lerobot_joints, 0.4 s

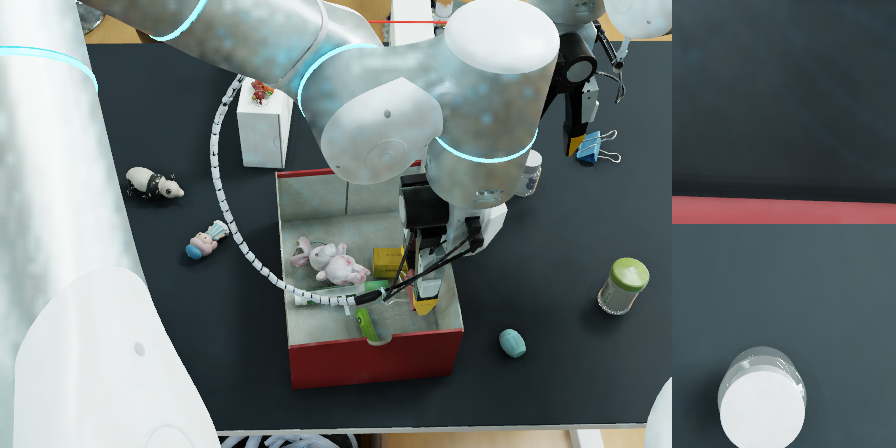R joints -122 46 -23 81 -54 37 101, 815 -246 94, 0 -1 -100, 18 -98 1, 67. L joints 148 29 -15 106 70 44 -78, 623 -69 49, 1 -1 -100, -99 -14 -1, 52. Camera 91 41 843, 62 -1 -78, 0 -100 1
{"right_j1.pos": -122.2, "right_j2.pos": 46.5, "right_j3.pos": -23.0, "right_j4.pos": 81.4, "right_j5.pos": -54.3, "right_j6.pos": 37.0, "right_j7.pos": 100.6, "right_grip.pos": 48, "left_j1.pos": 147.8, "left_j2.pos": 29.4, "left_j3.pos": -15.3, "left_j4.pos": 105.9, "left_j5.pos": 70.5, "left_j6.pos": 43.6, "left_j7.pos": -77.7, "left_grip.pos": 37}

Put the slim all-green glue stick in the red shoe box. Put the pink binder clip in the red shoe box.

{"right_j1.pos": -122.2, "right_j2.pos": 46.4, "right_j3.pos": -23.1, "right_j4.pos": 81.4, "right_j5.pos": -54.3, "right_j6.pos": 37.0, "right_j7.pos": 100.5, "right_grip.pos": 48, "left_j1.pos": 141.3, "left_j2.pos": 24.8, "left_j3.pos": -10.1, "left_j4.pos": 103.0, "left_j5.pos": 74.9, "left_j6.pos": 41.9, "left_j7.pos": -78.9, "left_grip.pos": 48}
